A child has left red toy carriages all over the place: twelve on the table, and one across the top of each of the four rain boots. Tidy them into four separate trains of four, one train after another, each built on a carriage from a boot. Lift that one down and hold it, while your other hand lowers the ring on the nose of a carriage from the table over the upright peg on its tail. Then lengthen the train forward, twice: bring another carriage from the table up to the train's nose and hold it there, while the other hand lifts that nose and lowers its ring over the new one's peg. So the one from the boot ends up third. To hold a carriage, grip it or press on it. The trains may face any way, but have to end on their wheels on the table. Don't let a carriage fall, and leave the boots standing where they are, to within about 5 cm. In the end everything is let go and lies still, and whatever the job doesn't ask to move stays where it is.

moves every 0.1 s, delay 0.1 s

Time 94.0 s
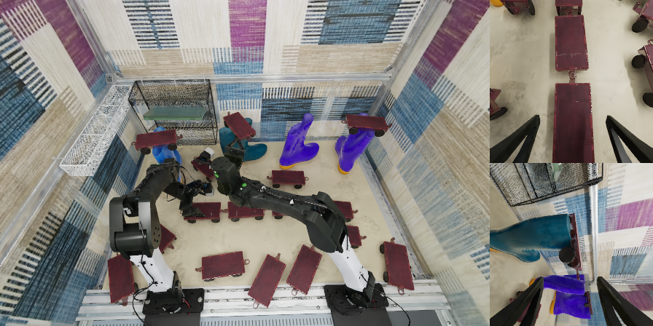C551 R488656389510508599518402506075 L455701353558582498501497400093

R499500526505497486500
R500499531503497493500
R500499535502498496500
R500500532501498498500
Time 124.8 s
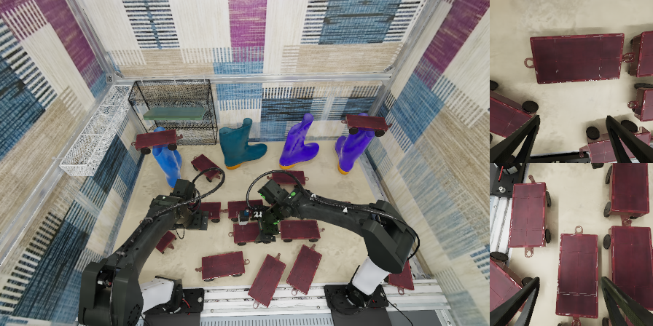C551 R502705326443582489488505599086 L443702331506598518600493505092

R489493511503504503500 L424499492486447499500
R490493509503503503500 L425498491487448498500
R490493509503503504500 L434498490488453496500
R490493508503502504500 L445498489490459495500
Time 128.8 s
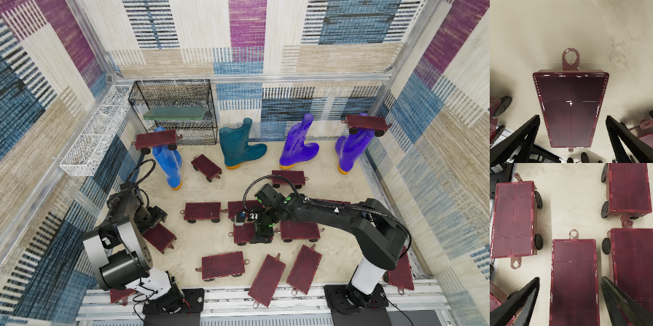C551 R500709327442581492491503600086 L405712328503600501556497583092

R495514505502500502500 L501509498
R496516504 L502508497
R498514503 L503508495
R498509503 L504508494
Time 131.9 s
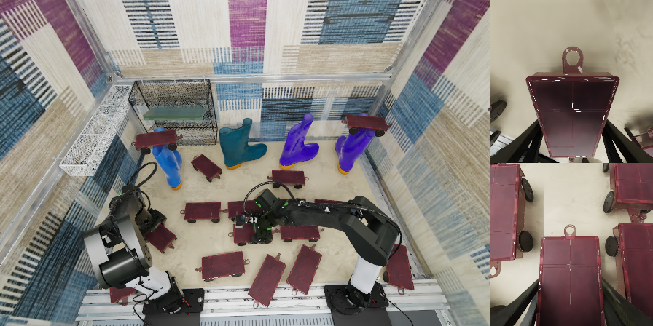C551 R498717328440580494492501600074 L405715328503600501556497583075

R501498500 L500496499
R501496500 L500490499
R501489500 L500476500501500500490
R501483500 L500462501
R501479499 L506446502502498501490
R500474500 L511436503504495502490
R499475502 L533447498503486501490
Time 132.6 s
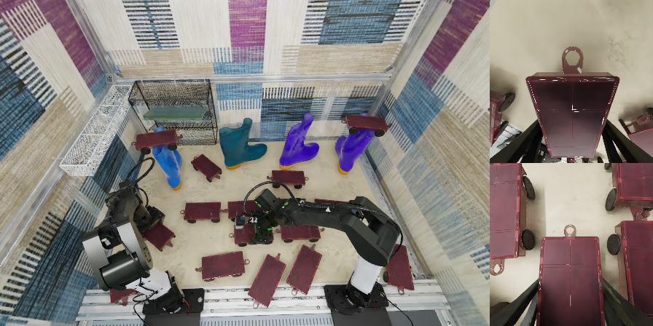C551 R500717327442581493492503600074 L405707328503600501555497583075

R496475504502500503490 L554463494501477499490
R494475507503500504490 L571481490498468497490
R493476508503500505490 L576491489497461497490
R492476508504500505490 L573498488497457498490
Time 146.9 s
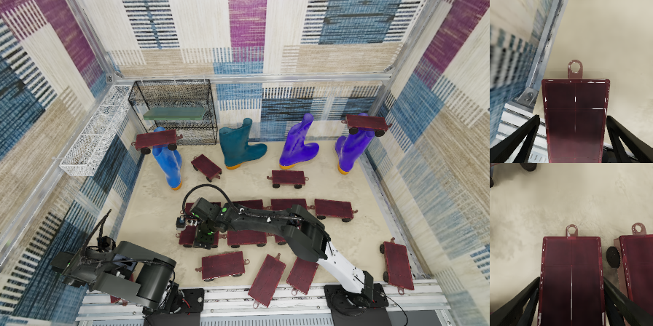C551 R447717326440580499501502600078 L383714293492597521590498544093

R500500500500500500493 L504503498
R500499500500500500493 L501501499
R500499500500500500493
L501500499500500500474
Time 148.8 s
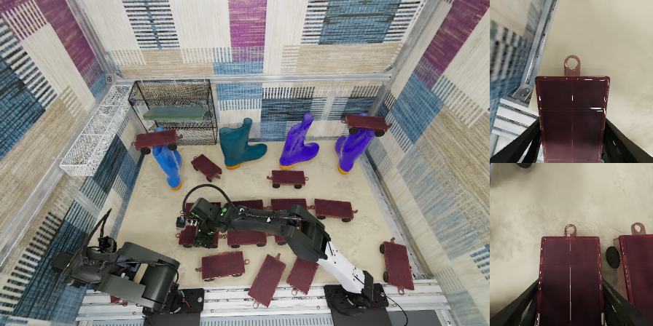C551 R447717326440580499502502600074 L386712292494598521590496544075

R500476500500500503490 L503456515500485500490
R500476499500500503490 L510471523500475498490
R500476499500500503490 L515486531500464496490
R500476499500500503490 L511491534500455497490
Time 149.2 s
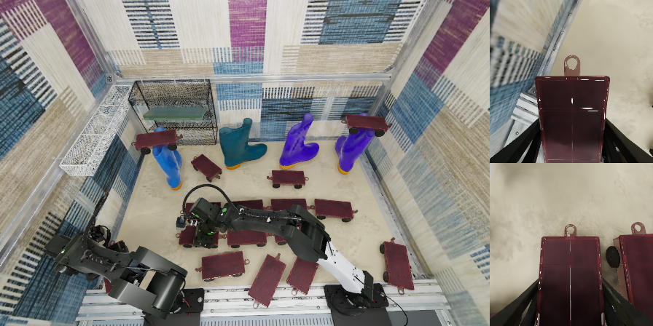C551 R447717326440580499502502600074 L386699298490597520585498552075

R500476500500500503490 L505491537500449500490
R500476499500500503490 L501490539501444502490
R499477500501500504490 L497489542501440504490
R497479501501500505490 L495489544502438505490
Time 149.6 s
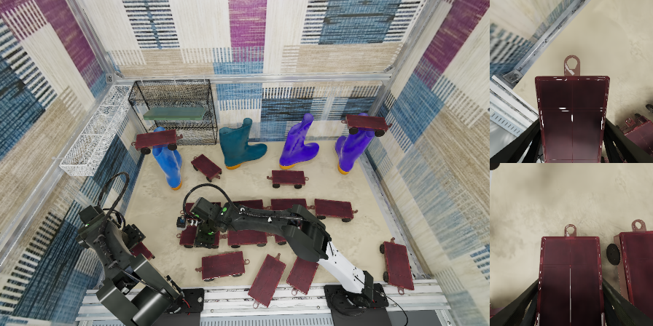C551 R448716325441581499502503600074 L394700310490599513560496580075

R496485501501499504490 L495496541502442507490
R497495501 L496504536502447507490
R498502500 L496520523502460507490
R498504500 L494530515502472507490
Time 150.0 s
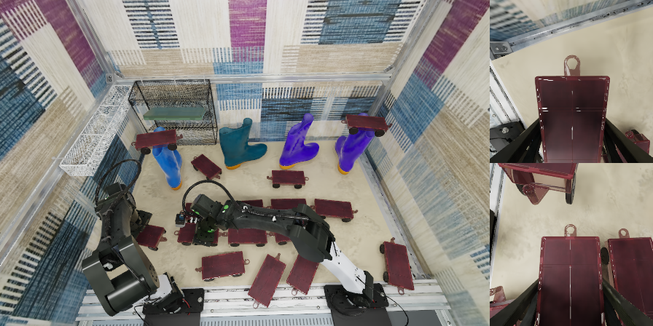C551 R448710326438579500502502600074 L398702321486599503517499599075

R498504501 L493532509503483507490
R498504501 L494532506502490507490
R498503501 L493521507502494507490
R498503502 L492512509502496507490
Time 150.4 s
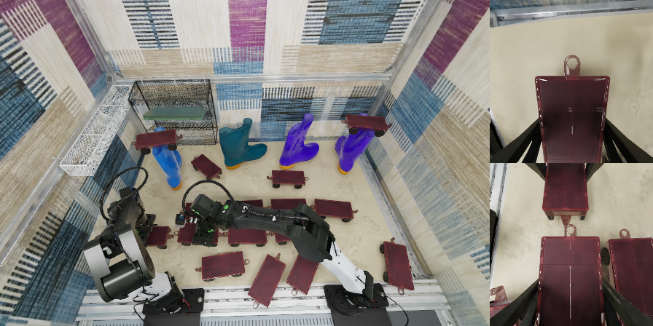C551 R447710325438579499502502600074 L399713322484599500500500600075

R499504501 L492504509502497506490
R499504502 L494503505500498505490
R499504501 L496503503499499503490
R499504501 L497502503499499503490
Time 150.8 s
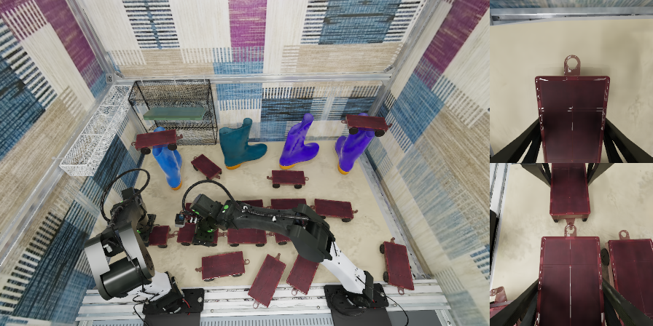C551 R447710325438578499502502600074 L398715323481598502498497600075

R498504501 L498502503
R496504501 L498502502
R492505501 L499502502
R489505500 L499502501
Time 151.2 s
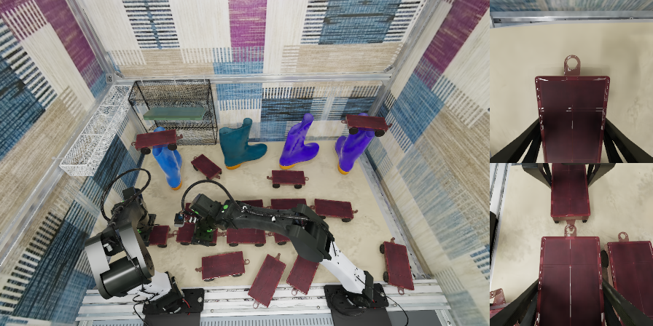C551 R446710326437578500501502600074 L397715324478598502498497600075

R491507499500501498490
R494510497
R499511495499501497490
R501511495499501496490
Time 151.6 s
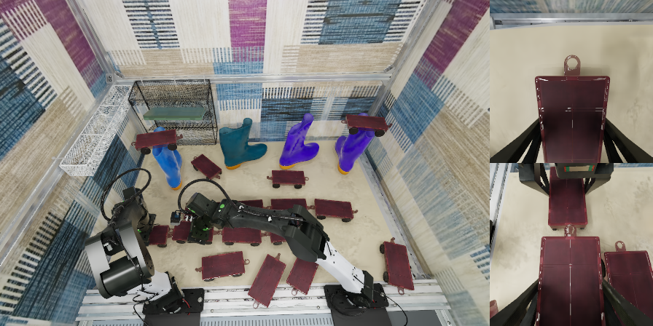C551 R442710327435576500501501600074 L397715324478597502497497600075

R502509496499501497490
R503509497499501497490
R503509497499501497490
R503509497499501497490
R503509497499501497490
R503507497499501497490
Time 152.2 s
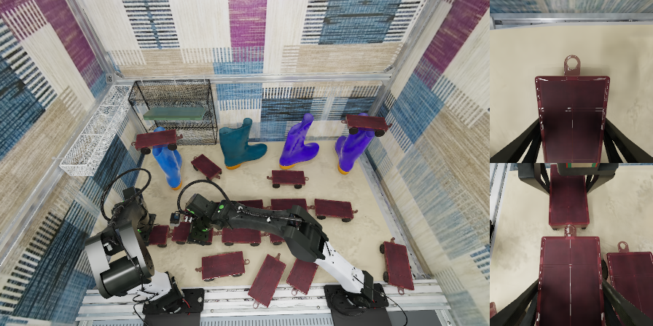C551 R442711327436577500501501600074 L397715324478597502497497600075

R503505498
R503503499
R502501501
hold
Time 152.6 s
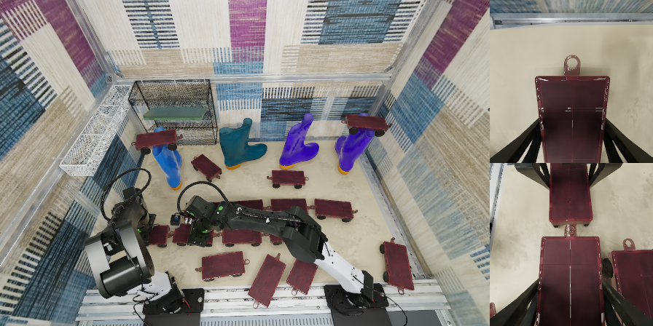C551 R442712326438578500502502600074 L397715324478597502497497600075

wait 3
R499500500
R499501500
R499502500
R499504500
R499504500
R499505500
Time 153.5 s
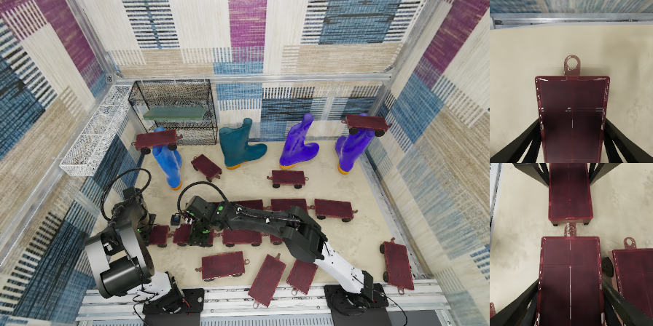C551 R443713326438579500502502600074 L397715324478597502497497600075

R499506500
R499507500500500499490
R499508500
R499509500
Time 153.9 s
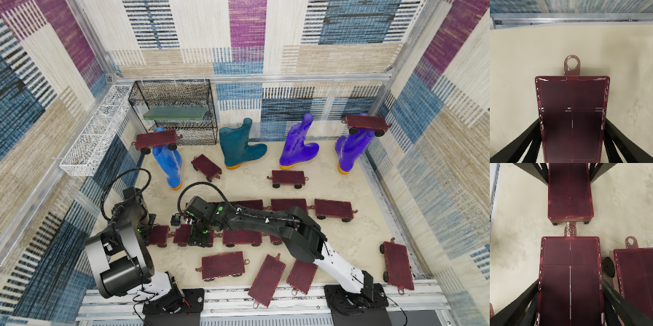C551 R443714326438579500502502600074 L397715324478597502497497600075

R500507500
R500509499500500499490
R500510499
R500511499
R501511499
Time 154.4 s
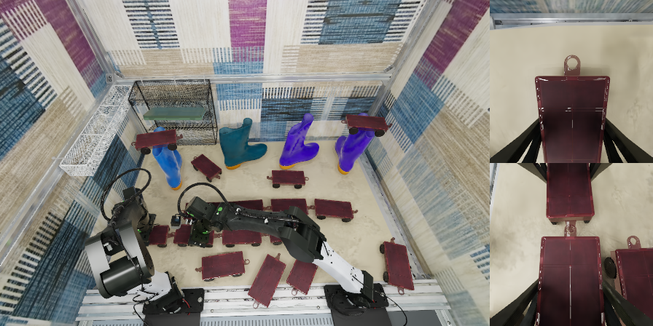C551 R442715326439579500502502600074 L397715324478597502497497600075

R501509499
R501507498
R501506498
R501505498
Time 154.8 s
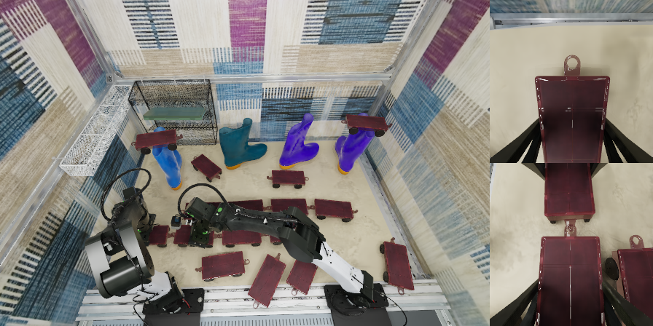C551 R442716326439579500502502600074 L397715324478597502497497600075

R502505498
R502505498
R501505498
R501504498
R501504499
R502503499
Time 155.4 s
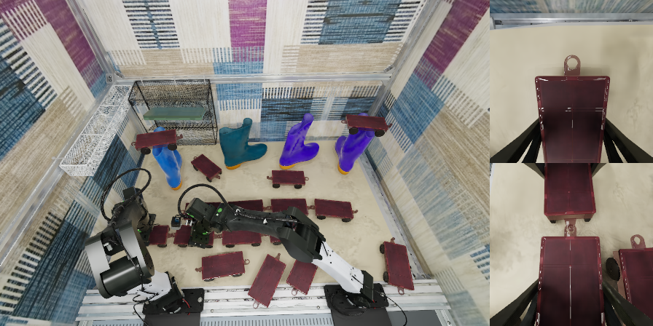C551 R442717326439579500502502600074 L397715324478597502497497600075

R502503499
R502503499
R502502499
R502502499
R502502499
R502502499
R500500500500500500490
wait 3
R500500500500500500519 L501501500499500499519
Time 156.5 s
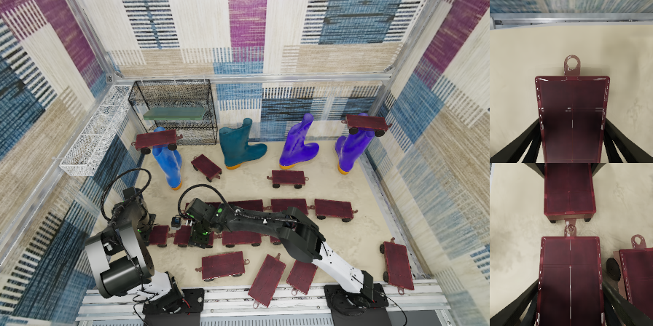C551 R442717326439579500502502600074 L397715324478597502497497600075

R500500500500500500519 L501501500499500499519
R499499500500500500514 L501501500500500499513
R497495501 L500497501
R497495501 L499496502
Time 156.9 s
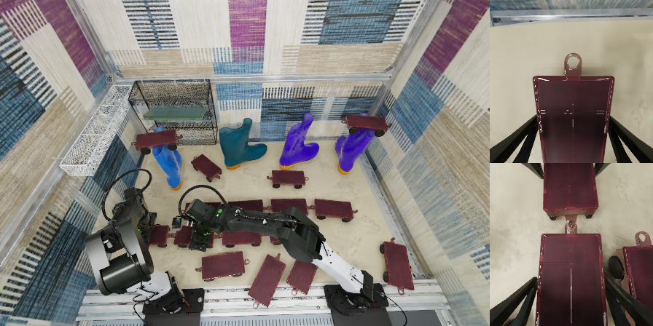C551 R443718326440580500502502600092 L397716324479598501497499600092

R497495501 L499496501
R497492502 L499495501
R496489502501500502500 L499494501
R497479502501500503500 L499487502502500501500
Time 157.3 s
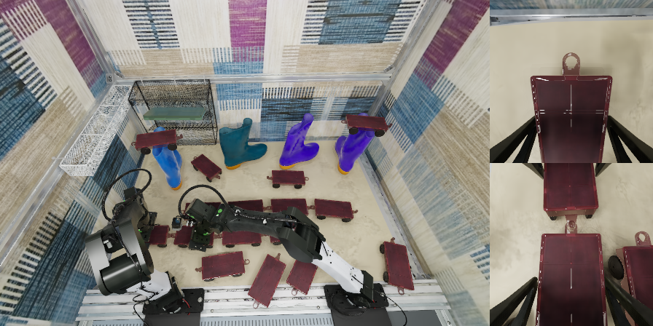C551 R443717326440580500502502600092 L397716324479598501497498600092

R498471501 L499481501
R501445501502500505500 L499468502502500502500
R503419502504499508500 L500458502502500502500
R515408501506496509500 L509450509506499506500
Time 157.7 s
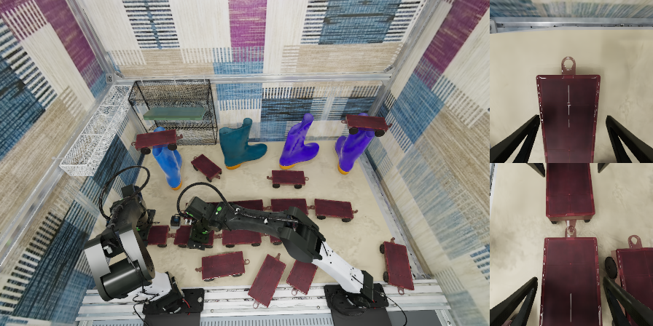C551 R443714326440580499502502600092 L397710325477597505498495600092

R526400501507494510500 L519447515508499509500
R540412502509490509500 L531450525512498513482
R552435500509488506500 L534453532515495517482
R563457503509486502500 L535453538519492520490
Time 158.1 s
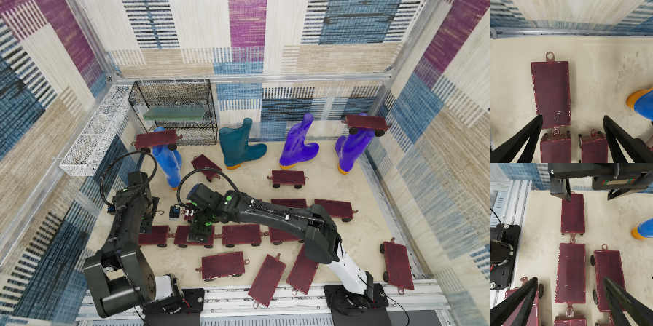C551 R449689324434575501496496600092 L405695334470594518503482598080

R566466504509484500500 L532450541523489523500
R569465501510481501500 L528445543526487524500
R572460498511479502500 L526443545528487525500
R576461495510478502500 L525444546528487526500
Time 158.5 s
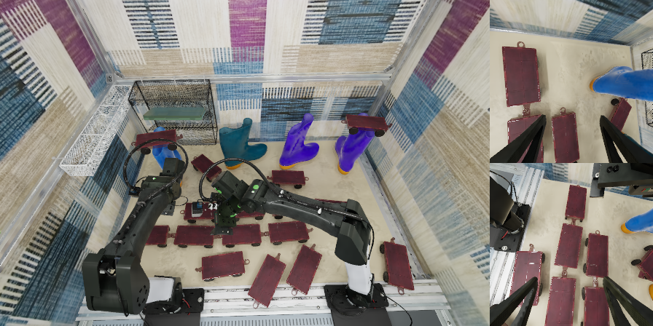C551 R469680326435576497483489598092 L422680348455580538508461592075

R577464495510477501500 L525444546529487526500
R577470493508476500500 L526441547530488527500
R578476491507475498500 L527439548531489527500
R578478489505474498500 L525442543530490525500
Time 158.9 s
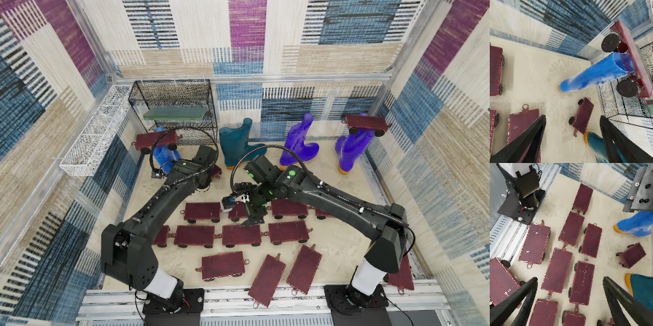C551 R491669329435576494466479592092 L436666364438556554514440579075

R579477487504473499500 L524445538528490523500
R576472485503473501500 L514458525521491518500
R572464483504474503500 L507470515515493514500
R555465478503478505500 L499482505508494510500
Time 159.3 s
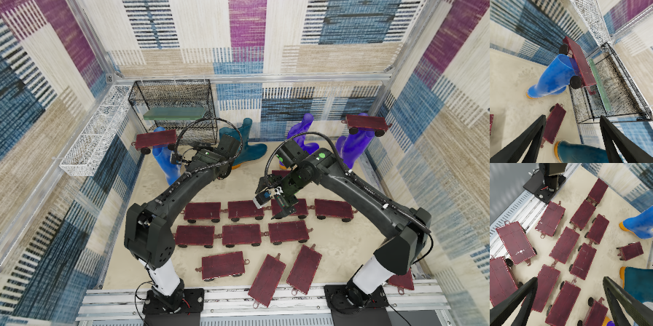C551 R513664332440579485448476582092 L445654375427530562522426563075

R541471475502482505500 L497488502505496508500
R524481474499487504500 L499493502502497506500
R514486478499491503500 L500496502501498505500
R508488483499495503500 L500497501500498505500
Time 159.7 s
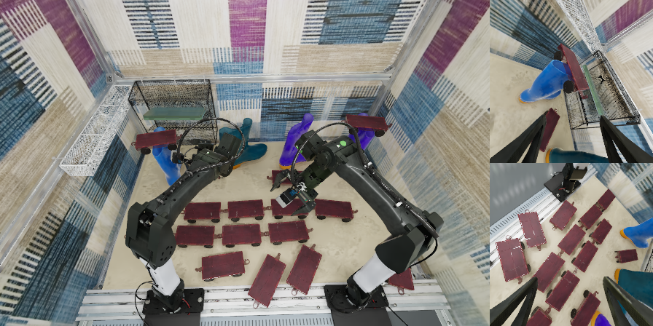C551 R524658330442578478437473573092 L445651376425524561523423559075

R506488487499498503500 L500498501500498505500
R505488489499499503500 L500498501499499504500
R505488490499499503500 L500499501499499503500
R505489492499500503500
